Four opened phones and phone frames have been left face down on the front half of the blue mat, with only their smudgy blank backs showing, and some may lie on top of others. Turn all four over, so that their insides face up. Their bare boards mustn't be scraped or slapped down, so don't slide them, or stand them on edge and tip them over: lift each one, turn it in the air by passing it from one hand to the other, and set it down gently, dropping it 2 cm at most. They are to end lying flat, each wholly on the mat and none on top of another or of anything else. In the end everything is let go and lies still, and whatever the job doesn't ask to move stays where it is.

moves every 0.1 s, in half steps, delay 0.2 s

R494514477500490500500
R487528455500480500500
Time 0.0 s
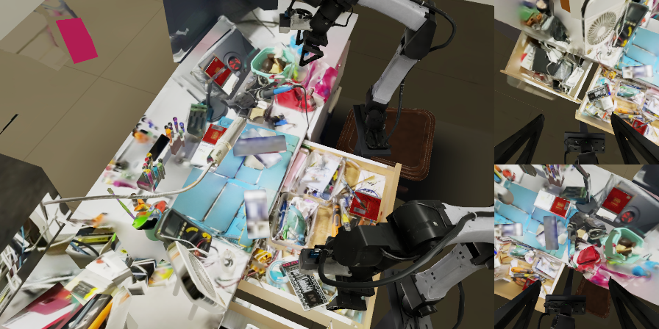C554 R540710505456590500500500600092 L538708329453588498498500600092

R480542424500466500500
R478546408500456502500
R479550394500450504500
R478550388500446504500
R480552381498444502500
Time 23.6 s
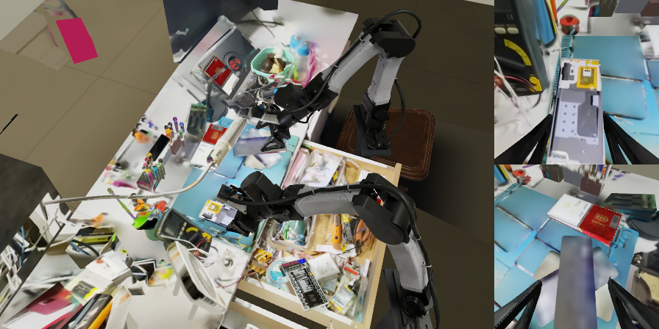C554 R511769471429570492490501599090 L488773402437575521532500595069

L500506502502498500490
L498512504504496498490
L500514504
L500518504
L498514504
L498512504
L498514504
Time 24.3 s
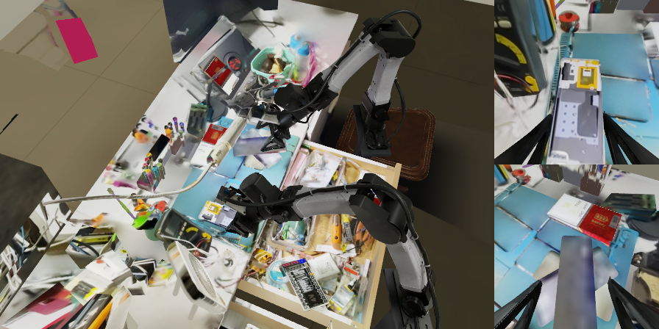C554 R511769471429570492490501599090 L488775402437575521531500595069

L498514504
L498512504
L500514504
L498516504
L500514504
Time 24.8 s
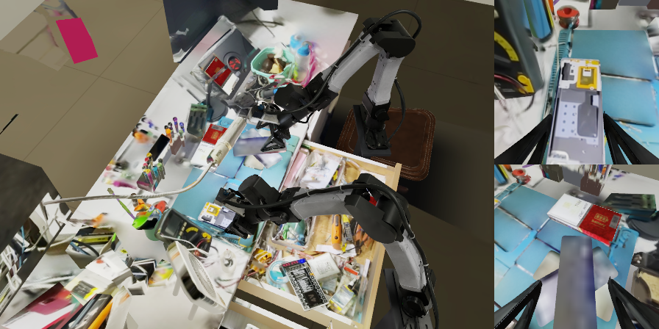C554 R511769471429570492490501599090 L487778403437575521531500595069

L500516504
L500516504
L500514504
L504516502
L504516502502498496490
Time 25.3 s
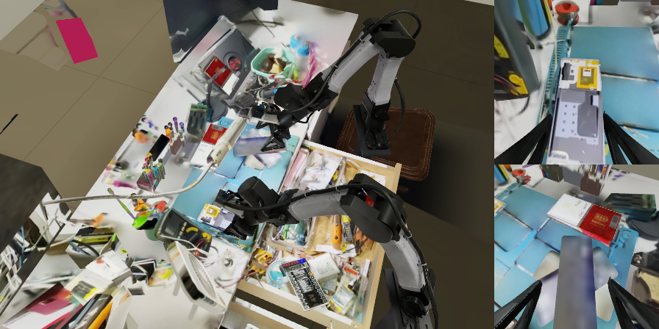C554 R511769471429570492490501599090 L486781403437575521531500595069

L508520499
L508524497499498494490
L500500500500500500490
hold
hold
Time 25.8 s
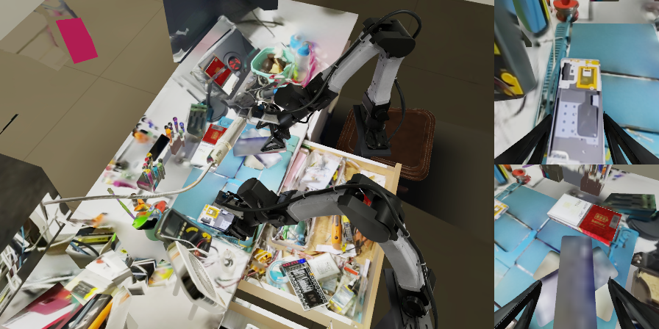C554 R511769471429570492490501599090 L486782403437575521531500595069

hold
R496504498 L500502500500500500516
R490508499500500502500 L500502500500500500516
R486510499 L502502500500500500511
R486508499 L506508497
R488506499 L506508495
R488506497 L508510495
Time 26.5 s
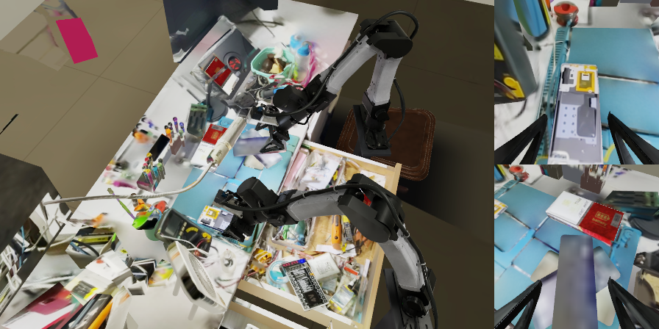C554 R510771471429570492490501599090 L485781404436574522531499595083

R488506497 L508510495
R490508497 L508510495
R490510497 L508510495
R490508497 L508510495
R492512499 L508510495
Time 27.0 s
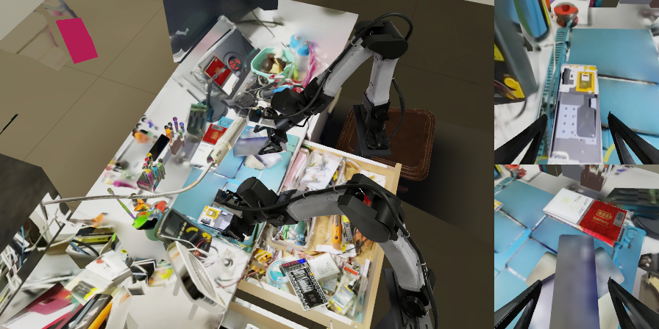C554 R509774471429570492490501599090 L485781404436574522531499595084

R492512499 L508510495
R492510499 L508510495
R494512497 L508510495
R492514497 L508510495
R494512497 L508508495
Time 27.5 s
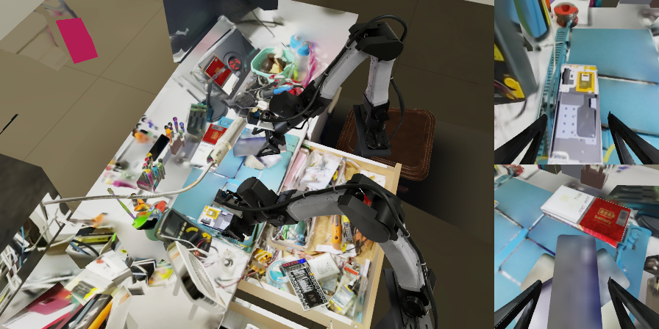C554 R507776471429570492490501599090 L485781404436574522531499595084

R498514498 L508510495
R500514500500500498500 L508508495
R504520500501500494500 L508508495
R500500500500500500500 L500500500500500500500
R500500500
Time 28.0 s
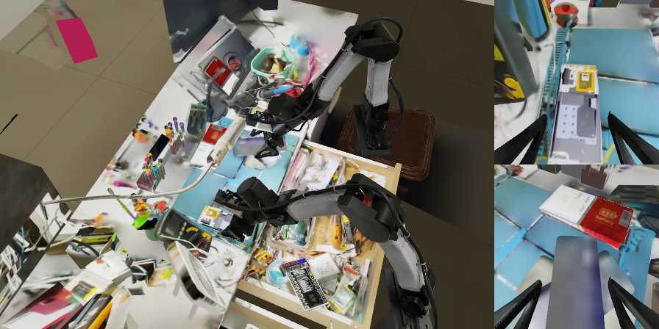C554 R506778471428569492490500599090 L485781404436574522531499595084

hold
hold
R500502500500500500466
R500502500500500500466
R502502500500500500484
R502502500500500500491
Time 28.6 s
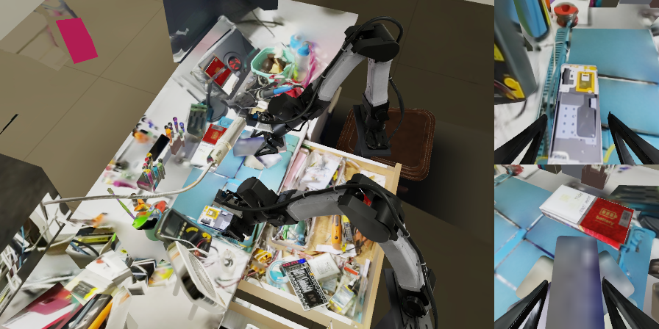C554 R506778471428569492489500599069 L485781404436574522531499595084

R502502500500500500491
R502502500500500498491
R496482498498500504490 L496474502503500506500
R492460497497500510490 L492446505505500510500
R500454500497500510490 L500434500505500510500
R508448501497500510490 L506422495505500510500
R513434493487502509490 L520408496515496505500
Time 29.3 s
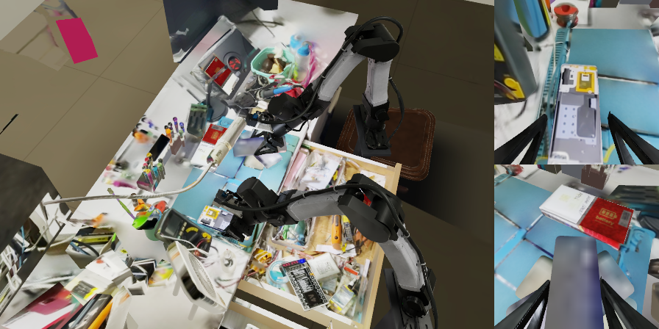C554 R506778471428569492489500599065 L485781404436574522531499595084

R514424484479506506490 L534406497520494498500
R512414465460512502490 L545402505535488488500
R505406447446516502490 L550398515547484483500
R495400432434518501490 L553400523558480478508
R485390417426518502490 L555406528564478473508
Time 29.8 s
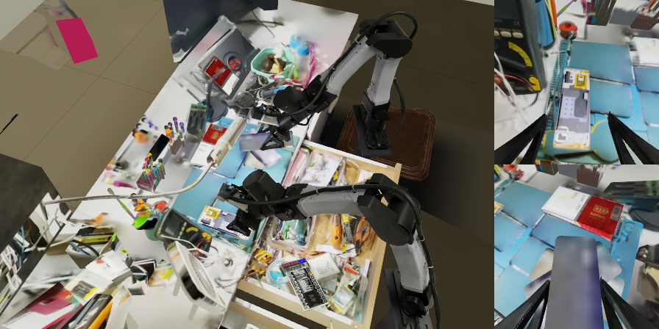C554 R512772472431572492495507600065 L490768404437573527529490595084

R487394413420520502490 L562424532567478469500
R493402412418520500490 L564438534569478467500
R499414414417520496490 L568452535569478463500
R501420415417520496490 L564454540569478465500
R506426417417518496490 L567458541569478465500
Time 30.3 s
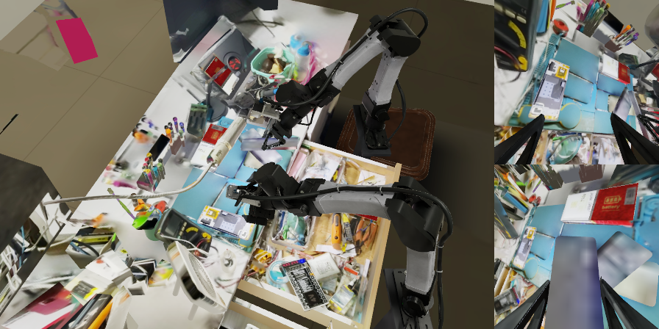C554 R513763462433570475512543589065 L500755408445570545512453587091

R514438422419518492490 L569462541569480463500
R524454425420516486490 L573466541568482461500
R529460427420516484490 L575468543568484461500
R527456429420516484490 L574466539568484461500
R527456431420516480490 L574462535568484459500
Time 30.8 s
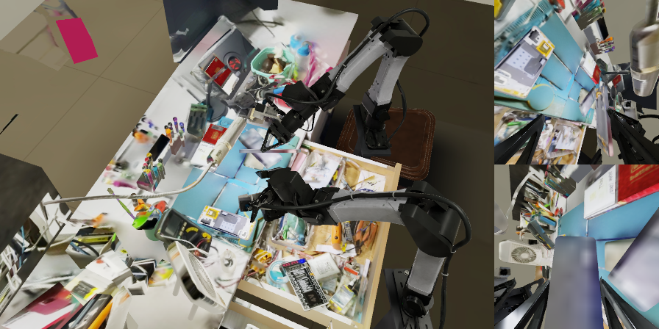C554 R513756449430555456524578558065 L509751414449556565489421560091

R525456435424516480490 L572460531564484457500
R526458437425514478490 L569458529562484457500
R523466447435512478490 L560460534552486462500
R520474456445512477490 L552464539545488465500
R513484471464508484490 L533474527530492475500
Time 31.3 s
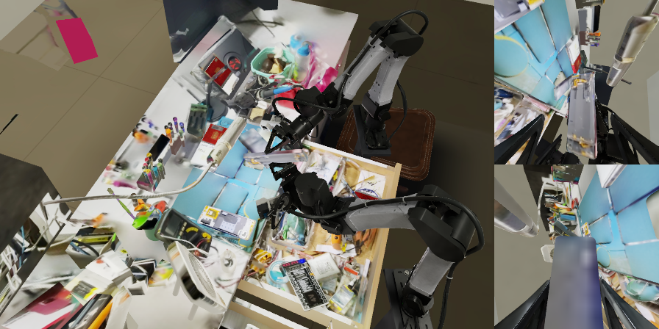C554 R517748438427536442534593514065 L520746420450537579468408522091

R506488483477506490490 L519480510518492484500
R501490494487504495490 L508484499509492493500
R503492494492502499490 L508484499506496497500
R503490492 L508482501
R503490492 L508482501
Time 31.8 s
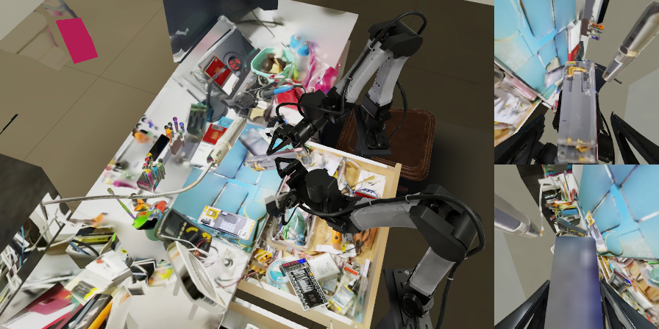C554 R518747434427531439542591496065 L524744424452532582456411508091

R503490492 L508482501
R503490492 L508482501
R503490492 L508482501
R503488492 L508484501
R503488492 L506490499
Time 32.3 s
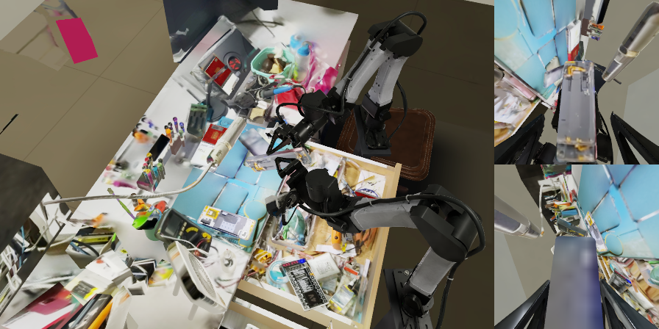C554 R518747435427531440542590496065 L525743424452531582455411507091

R503490492
R503490492
R503490494
R503490494
R503490494
R503490494
R503490494
R503490494
R502492496
